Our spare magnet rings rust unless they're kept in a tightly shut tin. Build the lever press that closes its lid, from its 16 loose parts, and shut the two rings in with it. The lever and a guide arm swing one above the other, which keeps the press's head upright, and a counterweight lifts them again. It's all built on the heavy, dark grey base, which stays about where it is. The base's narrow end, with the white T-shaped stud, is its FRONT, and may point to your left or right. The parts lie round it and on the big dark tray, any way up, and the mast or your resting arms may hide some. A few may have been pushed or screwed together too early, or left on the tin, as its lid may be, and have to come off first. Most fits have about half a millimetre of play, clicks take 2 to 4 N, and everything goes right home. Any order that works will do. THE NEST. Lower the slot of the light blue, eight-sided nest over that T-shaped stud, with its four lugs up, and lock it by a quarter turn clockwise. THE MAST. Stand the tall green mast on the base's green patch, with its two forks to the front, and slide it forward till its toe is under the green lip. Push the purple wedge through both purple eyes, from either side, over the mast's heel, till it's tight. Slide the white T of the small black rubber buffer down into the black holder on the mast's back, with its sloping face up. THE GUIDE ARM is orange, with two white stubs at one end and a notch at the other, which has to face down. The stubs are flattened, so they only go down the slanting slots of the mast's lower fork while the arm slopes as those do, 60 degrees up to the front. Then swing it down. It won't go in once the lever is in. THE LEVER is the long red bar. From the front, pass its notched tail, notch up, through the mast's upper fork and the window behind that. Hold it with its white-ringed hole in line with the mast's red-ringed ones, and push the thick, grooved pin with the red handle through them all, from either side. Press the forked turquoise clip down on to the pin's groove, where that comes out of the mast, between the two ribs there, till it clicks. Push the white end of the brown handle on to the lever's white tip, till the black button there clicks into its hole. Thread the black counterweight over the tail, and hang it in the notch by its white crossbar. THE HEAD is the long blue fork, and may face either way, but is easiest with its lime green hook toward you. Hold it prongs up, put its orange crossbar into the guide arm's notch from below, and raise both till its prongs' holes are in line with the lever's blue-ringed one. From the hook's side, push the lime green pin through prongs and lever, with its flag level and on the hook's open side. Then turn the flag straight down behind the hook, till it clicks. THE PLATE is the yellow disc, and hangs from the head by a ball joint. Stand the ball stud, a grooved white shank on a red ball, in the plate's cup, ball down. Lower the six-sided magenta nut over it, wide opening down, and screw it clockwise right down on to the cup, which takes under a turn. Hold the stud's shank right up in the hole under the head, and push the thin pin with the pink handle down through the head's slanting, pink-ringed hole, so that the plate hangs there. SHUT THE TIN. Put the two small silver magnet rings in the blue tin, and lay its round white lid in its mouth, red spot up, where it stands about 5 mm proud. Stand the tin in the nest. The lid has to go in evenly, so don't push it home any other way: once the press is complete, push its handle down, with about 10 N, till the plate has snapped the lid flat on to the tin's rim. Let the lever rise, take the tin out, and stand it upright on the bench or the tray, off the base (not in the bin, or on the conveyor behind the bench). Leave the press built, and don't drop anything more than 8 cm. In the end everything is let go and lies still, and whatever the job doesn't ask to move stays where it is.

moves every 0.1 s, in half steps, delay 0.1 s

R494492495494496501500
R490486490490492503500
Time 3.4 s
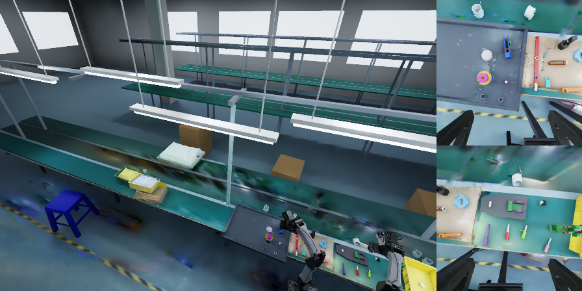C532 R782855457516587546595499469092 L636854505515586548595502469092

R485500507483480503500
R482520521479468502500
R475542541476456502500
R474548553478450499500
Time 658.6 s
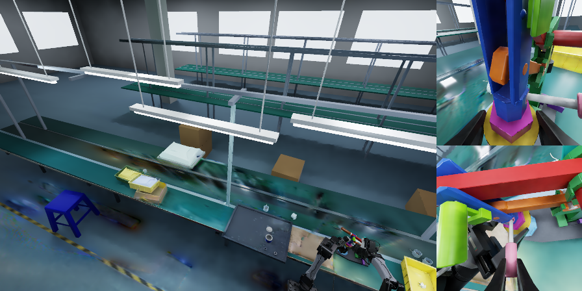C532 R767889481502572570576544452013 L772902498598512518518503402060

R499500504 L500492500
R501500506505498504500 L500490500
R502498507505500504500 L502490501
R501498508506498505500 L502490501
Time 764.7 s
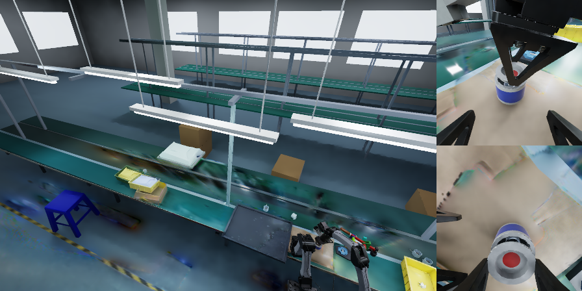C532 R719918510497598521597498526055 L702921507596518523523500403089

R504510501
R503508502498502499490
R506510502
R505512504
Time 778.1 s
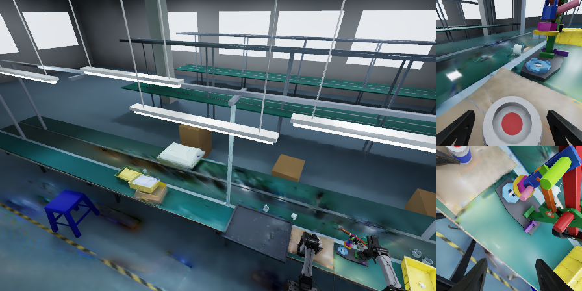C532 R766877461512589543589471535060 L721922511597513522522502402089

L500518500
L499508502
hold
hold
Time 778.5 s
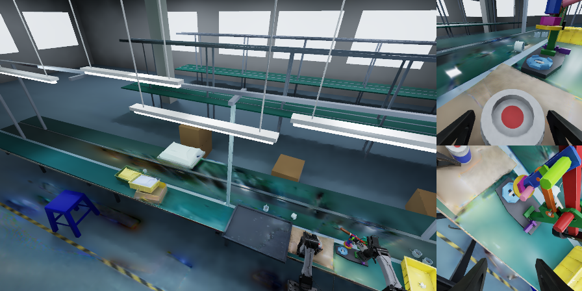C532 R766877461512589543589471535060 L721924511596514523523500403089

hold
hold
hold
hold
L500500500500500500460
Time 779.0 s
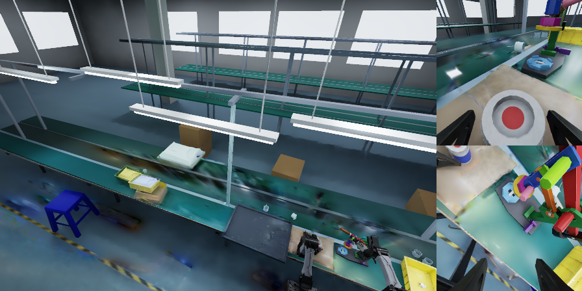C532 R766877461512589543589471535060 L721924511596514523523500403089

L500500500500500500460
L500500500500500500460
L501500498500500500460
L500500500500500500460
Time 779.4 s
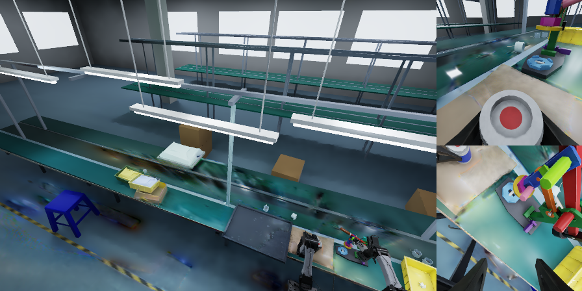C532 R766877461512589543589471535060 L721924511596514523523500403059

L500500500500500500460
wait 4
L500492500
L500484500
L499476502
L499468502
L506460499
L513454500
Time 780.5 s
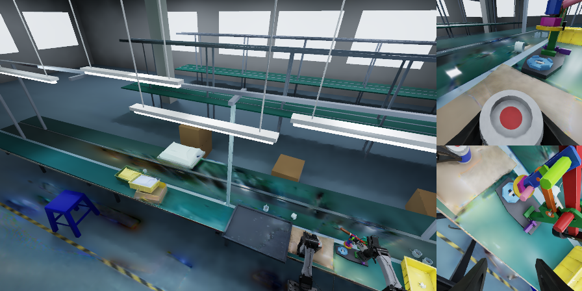C532 R766877461512589543589471535060 L721924511596514523523500403059

L522450497
L530450493
L536452492
L538454496
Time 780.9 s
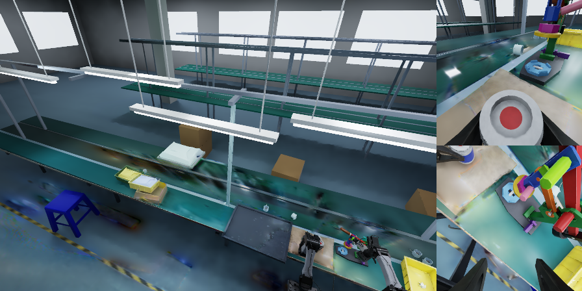C532 R766877461512589543589471535060 L725920511596515522522499403059

L546460494503500500490
L554464495
L560464497506502499490
L561462498
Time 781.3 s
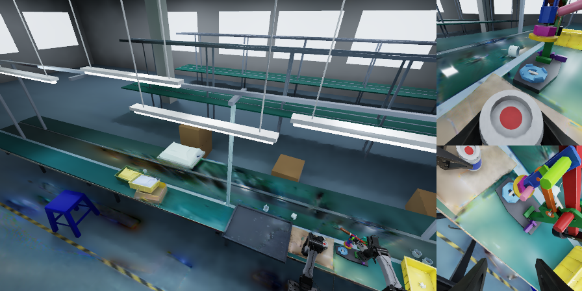C532 R766877461512589543589471535060 L733920508597516520520498402059

L561464498504500498490
L560468497
L560472497501500498490
L560474497
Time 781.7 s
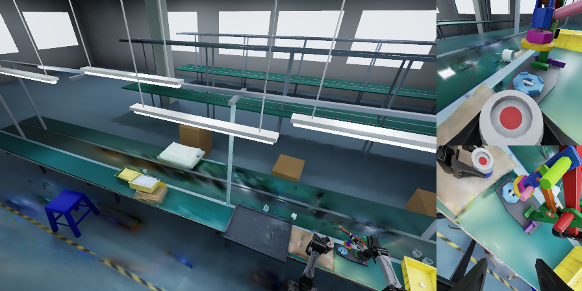C532 R766877461512589543589471535060 L743918505597517517517499402059

L560478497501500498490
L558482496501500498490
L550488497
L540494500
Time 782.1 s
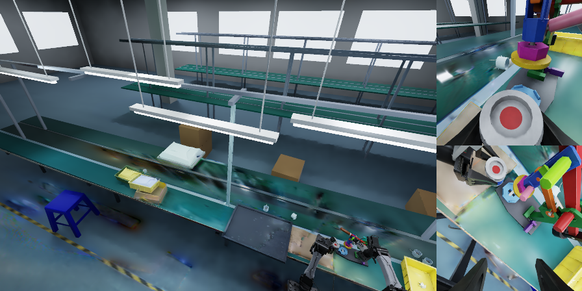C532 R766877461512589543589471535060 L753915503598515515515501401059

L532498501499498502490
L529496501500498500490
L529494501
L530494500500500497490
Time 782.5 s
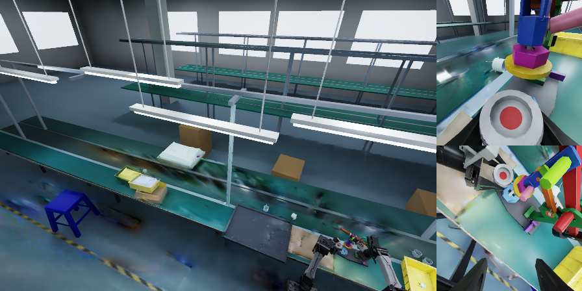C532 R766877461512589543589471535060 L758916502598516514515500401059

L530492500
L530492500
L530490500
L533490499502500497490
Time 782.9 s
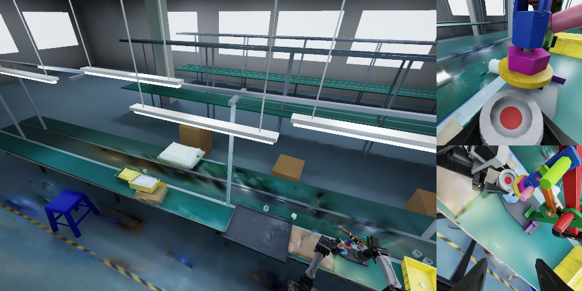C532 R766877461512589543589471535060 L763916501598516514514500401059

L530490500
L526492502
L520490503
L520488503500500497490
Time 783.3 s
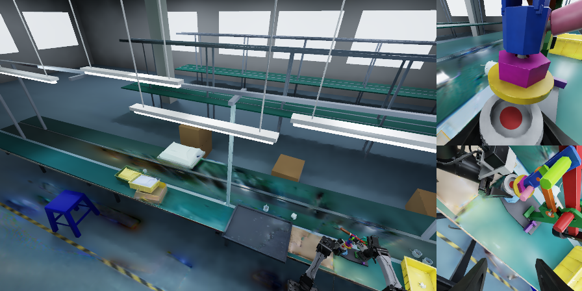C532 R766877461512589543589471535060 L767917499598515513513500401059

L522488501
L522488501
L517490500
L510490503
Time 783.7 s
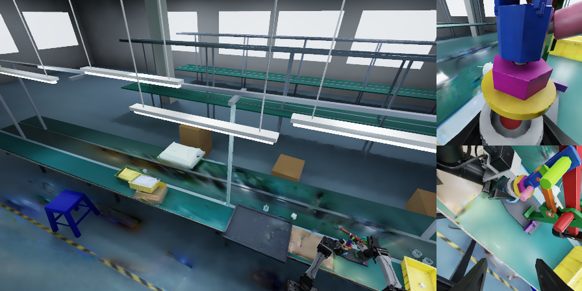C532 R766877461512589543589471535060 L770916499598515512512499401059

L506490505
L505490506
L505488506
L505488506
